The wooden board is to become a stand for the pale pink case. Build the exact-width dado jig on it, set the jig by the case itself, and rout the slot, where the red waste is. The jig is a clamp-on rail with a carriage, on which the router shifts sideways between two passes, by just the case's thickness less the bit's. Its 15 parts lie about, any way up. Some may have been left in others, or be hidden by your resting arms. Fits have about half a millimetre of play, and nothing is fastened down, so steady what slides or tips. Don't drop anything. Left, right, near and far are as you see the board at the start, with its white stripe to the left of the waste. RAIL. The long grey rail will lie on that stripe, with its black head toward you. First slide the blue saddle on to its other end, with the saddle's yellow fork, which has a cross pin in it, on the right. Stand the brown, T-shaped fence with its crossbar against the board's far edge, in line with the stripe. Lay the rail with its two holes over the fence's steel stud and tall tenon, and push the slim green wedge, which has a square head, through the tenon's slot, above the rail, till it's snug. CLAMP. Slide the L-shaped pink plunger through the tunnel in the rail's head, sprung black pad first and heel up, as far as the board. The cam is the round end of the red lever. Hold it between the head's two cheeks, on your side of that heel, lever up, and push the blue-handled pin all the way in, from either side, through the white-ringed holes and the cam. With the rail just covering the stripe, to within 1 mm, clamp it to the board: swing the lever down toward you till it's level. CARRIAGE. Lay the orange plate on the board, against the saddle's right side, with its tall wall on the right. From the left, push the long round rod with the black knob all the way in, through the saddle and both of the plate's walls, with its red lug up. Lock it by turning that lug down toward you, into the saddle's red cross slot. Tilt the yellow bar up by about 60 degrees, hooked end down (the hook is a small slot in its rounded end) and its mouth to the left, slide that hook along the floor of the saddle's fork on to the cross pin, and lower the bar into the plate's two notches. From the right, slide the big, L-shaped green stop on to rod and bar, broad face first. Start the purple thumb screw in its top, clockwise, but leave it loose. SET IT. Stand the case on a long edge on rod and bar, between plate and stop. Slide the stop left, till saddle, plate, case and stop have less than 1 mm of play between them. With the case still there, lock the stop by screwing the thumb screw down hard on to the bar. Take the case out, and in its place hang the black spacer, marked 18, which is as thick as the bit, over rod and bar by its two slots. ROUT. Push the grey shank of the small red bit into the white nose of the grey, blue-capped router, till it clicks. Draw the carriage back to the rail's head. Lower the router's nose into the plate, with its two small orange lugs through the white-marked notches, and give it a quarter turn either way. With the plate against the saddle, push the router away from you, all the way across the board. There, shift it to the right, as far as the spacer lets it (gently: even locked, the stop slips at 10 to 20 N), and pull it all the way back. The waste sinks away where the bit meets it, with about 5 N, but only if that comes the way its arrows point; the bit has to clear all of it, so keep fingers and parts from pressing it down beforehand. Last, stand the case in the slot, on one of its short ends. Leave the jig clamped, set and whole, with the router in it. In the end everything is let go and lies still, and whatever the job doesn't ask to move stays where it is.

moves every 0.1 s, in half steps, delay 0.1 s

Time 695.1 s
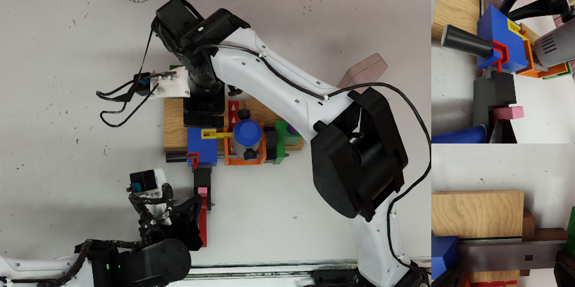C571 R499699337495600506498494600091 L499701294550549572573432495000

R509508485493500498500
R506506490493500498500
R506506490493500498500
R506506490493500498500
R506506490493500498500
R506506490493500498500
R506506490495500497500
R506506490
R506506490
R506506492
R506506492
R506500499
R506494507498502499500
R507478511
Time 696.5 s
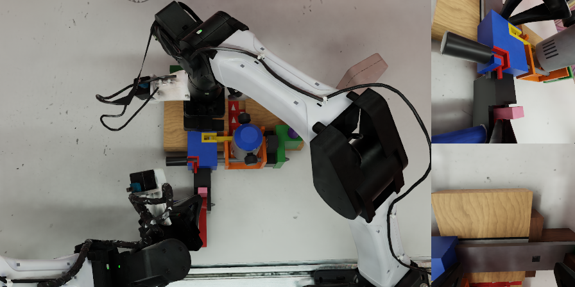C571 R499699336496600505498495600091 L499701294550549572573432495000

R503464514502500500500
R502436516502500501494 L496496491
R501412522506500501494 L491490482
R523390542517524502487 L485484471
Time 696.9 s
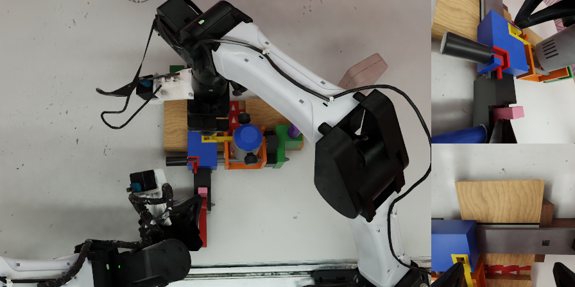C571 R501693331498600496499504600088 L499701294549549572574432495000

R545382557525548502487 L481480465
R571406555524574498487 L482482478498500500540
R583408562531594499487 L484486492497498503540
R581414569539604499487 L487476507497498505540
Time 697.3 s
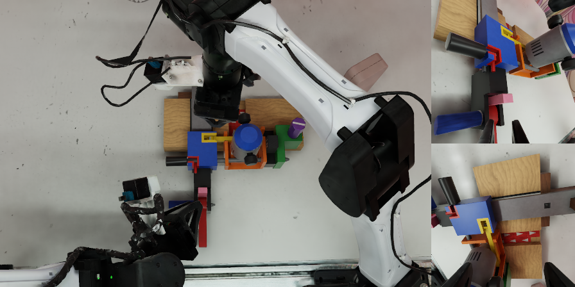C571 R508681329501600490520509598069 L497696290551547572572431494028

R577424572545610497487 L491462515496500507540
R577440570544612495492 L495438547497500519537
R581452571542614494500 L500422568496502532518
R584458572544614493500 L498434593488506552500
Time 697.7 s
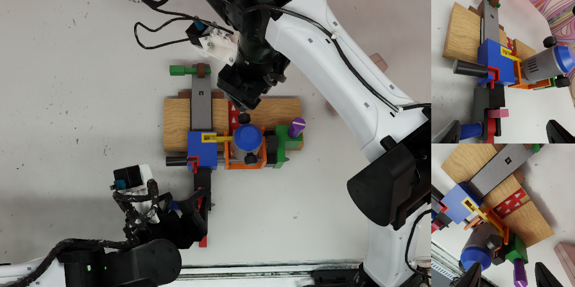C571 R520672330502600494565503576054 L495688296545548575574433498082

R586458572544614493500 L492458601482512568500
R587458567546614493500 L486488604472516577500
R587458567548614492500 L484510601462520581500
R590460566547614490500 L485524596454522573500
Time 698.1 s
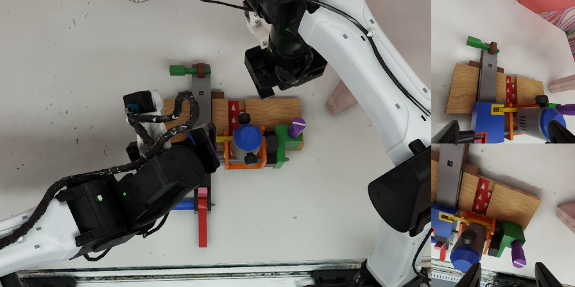C571 R532669332505600496595496531054 L494676319528560575588453505084

R593462568549614490500 L484526595449524562500
R597466567549614488500 L487540590452522549500
R600468564549614488500 L490554587456522538500
R605470565550614488500 L496550542467520525500
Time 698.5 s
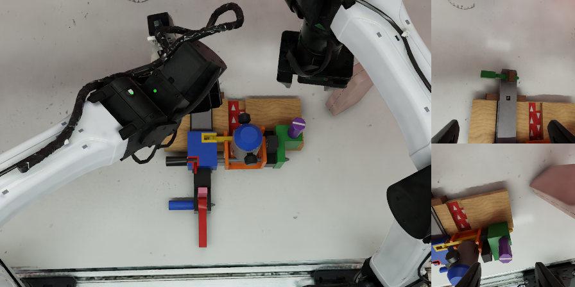C571 R544667333509600498597491478054 L492677341510578561598481509084

R606472564552614485500 L503534505477518514500
R618486568554608485500 L507512480485514506500
R625500574555600482500 L516498482490512500500
R598496579551570483500 L519494487493510498500
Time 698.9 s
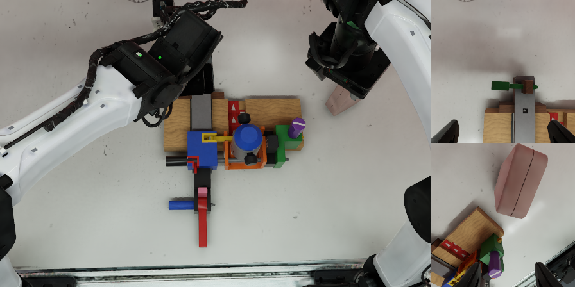C571 R558668331513599495571487431054 L489683346504585553599491507084

R563484588551542483500 L520494489495508495500
R536474590550520486500 L517498492495506497500
R529474584546510487500 L511502493
R528474580544506485500 L505502497
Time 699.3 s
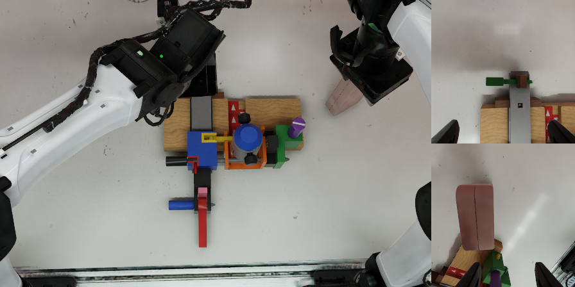C571 R565670332515599495554487417054 L491682345507586551599489504084

R527474578544504485500 L500504500
R526474574540502486500 L498506500
R522476565536502487500 L498504500
R516482556528502489500
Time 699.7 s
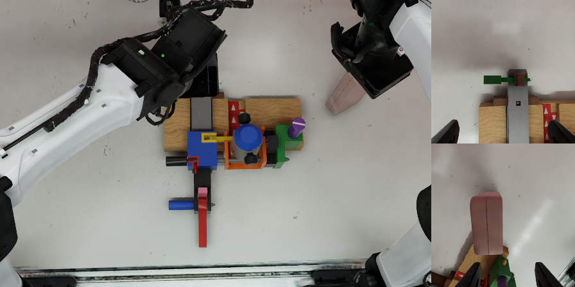C571 R567669335518598502553492415054 L491682344508586550599489503084

R511486547523502492500
R507490535517500496500
R503496522510500500500
R501500512
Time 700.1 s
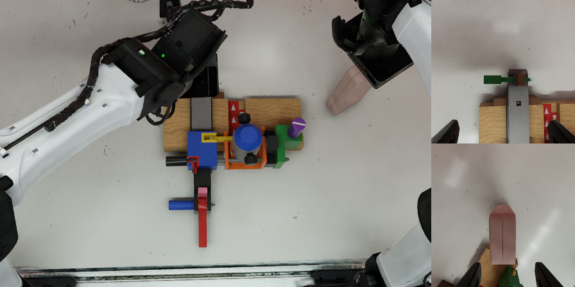C571 R568667340522597511552498415054 L491682344507587550599490503084

R499500504
hold
R497502497
R497502497
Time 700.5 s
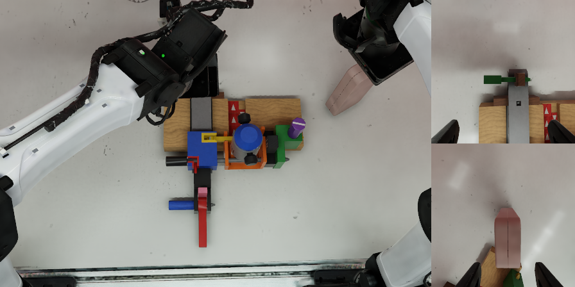C571 R569667342522597514551501414054 L491682344507587550599490503084

R497502497
R497502497
R497502497
R497502497
R497502497
R497502497
L502516510
L505530519
L508550531
L511560534
L505548530
L503540528
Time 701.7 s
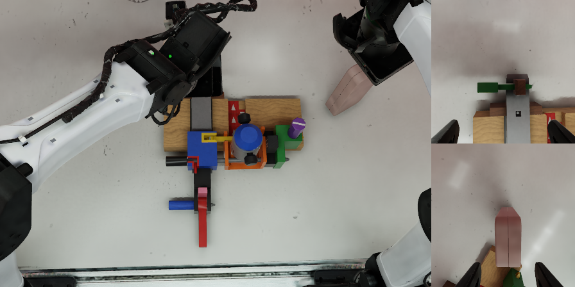C571 R568667342521597514552501414054 L493688347507587549599490503084

L504532524
L503536522
L503538520
L502534516
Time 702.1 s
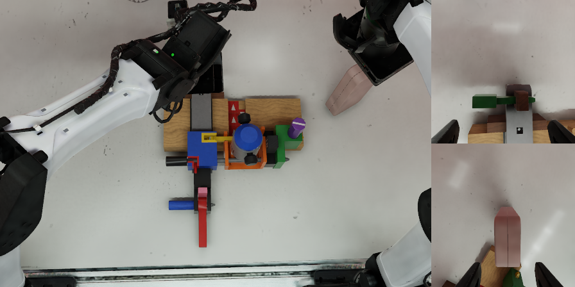C571 R568667342521597513552500414054 L493692351507586550599490504084

L501526512
L502522510
L502522510
L503526512
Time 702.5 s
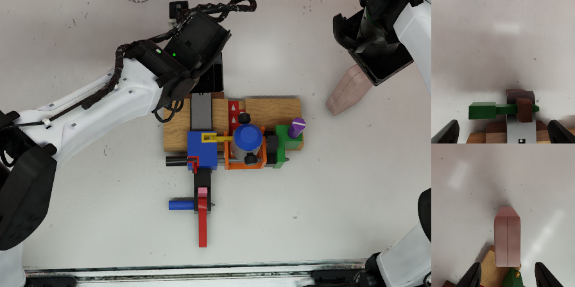C571 R568667342521597513552500414054 L494695352507586551599490504084

L501528512
L500522508499502496495
L501514506499502496495
L501510504499502496492
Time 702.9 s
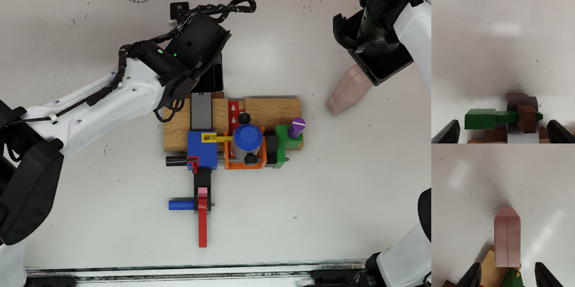C571 R568667342521597513552500414054 L494697354507586551599490503081

L500510500498502499492
L498512500498502499492
L500512498498502499492
L501512498498502499492
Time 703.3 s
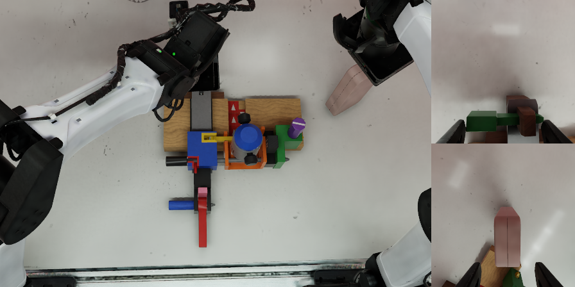C571 R568667342521597513552500414054 L493697354507586551599490504070

L503510497498502499492
L506506499500502498492
L504506499500502498492
L504504499500500498492
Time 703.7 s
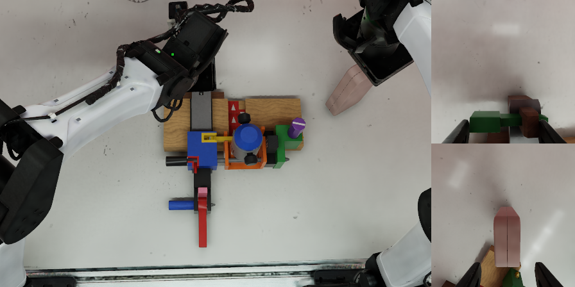C571 R568667342521597513552500414054 L493698354507586551599490503063

L504506499500500498495
L502506500500500498495
L501504498500500498506
L501504498
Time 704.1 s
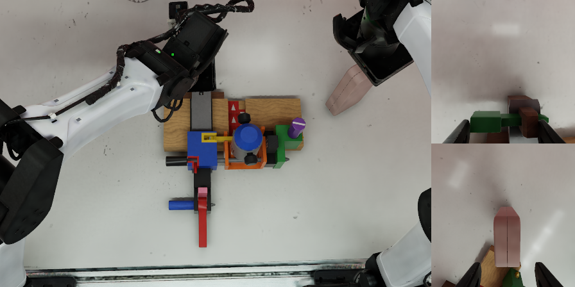C571 R568667342521597513552500414054 L493698354507586551599490503063

L502504500
L501504498
L501506498
L501504498
L501504498
L501504498
L501504498
L501504498
L501504498
L501504498
L501504498
L496506501498498500500
L490506502
L483506504499496502500
L477506508499496504500
L469506510499494504500
L462506511499492506500
L454506515499492506500
L449506517500490508500
L443506518500490508500
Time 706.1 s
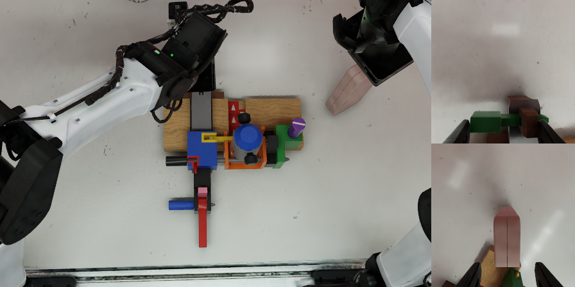C571 R568667342521597513552500414054 L493698354508586551599489503062

L437506522500490508500
L435504522500490508500
L430506523499488511500
L427504522499486513500
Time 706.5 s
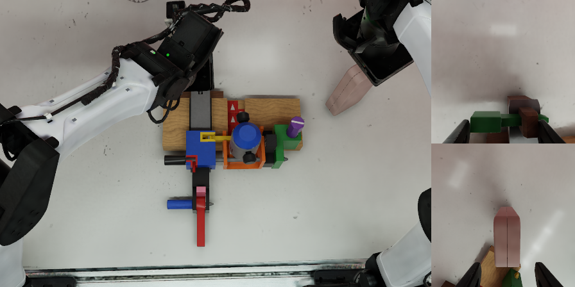C571 R568667342521597513552500414054 L493698355510585551599488502062

L425504522499486513500
L427506520499484513500
L428506518499484513500
L430504517499484515500
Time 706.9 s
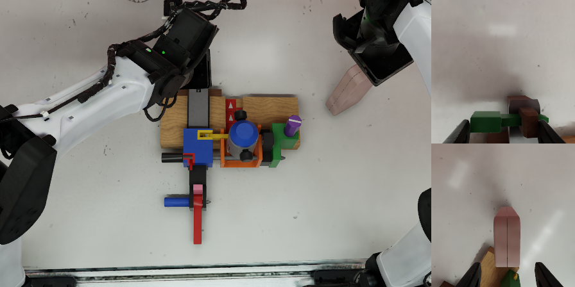C571 R568667342521597513552500414054 L492698356511585551599487501062

L430506515499484515500
L432506515499484515500
L432506515499484515500
L432506515498484515500
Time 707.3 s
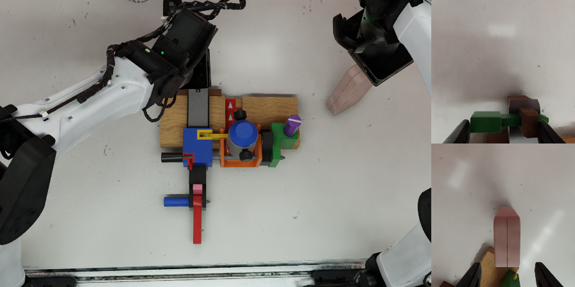C571 R568667342521597513552500414054 L492698356511585552599486501062

L430506515498484515500
L430506515498484515500
L432504515498484515500
L432506515498484515500
L432504515498484515500
L432504515498484515500
L432506515498484515500
L432504515498484515500
L500500500500500500500
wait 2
L495500503
L472498511500494502500
L449496521500488502500
L431496527500482502500
L414496534500476502500
L415498531500476502500
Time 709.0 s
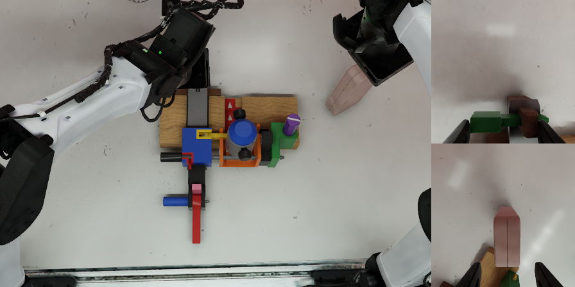C571 R568667342521597513552500414054 L492698356513585551599485500062

L418498528499474506500
L427498522500476508500
L449498509498482509500
L464498503500486508500
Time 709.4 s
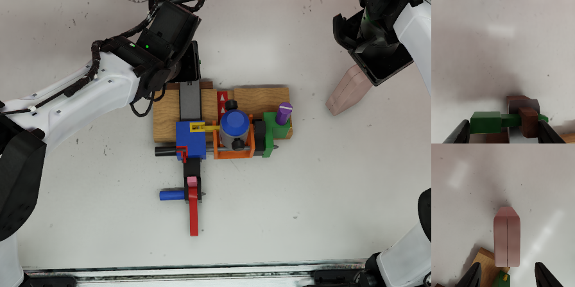C571 R568667342521597513552500414054 L487698359513584552598483504063

L471498499500490508500
L473498498500490508500
L479498497500490508500
L484498496500492508500
L488498493500494508500
L494498491498496509500
L500498490498498507500
